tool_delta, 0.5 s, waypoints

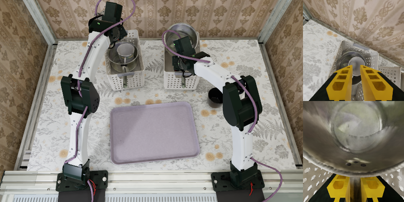R 133 847 670, -4 77 64, 100 -1 8, 11. L -167 746 743, -8 75 66, 87 -27 41, 16. Camera 956, 0 88 48, 100 0 0

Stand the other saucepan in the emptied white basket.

R450505519502462501489 L500501501500499501499
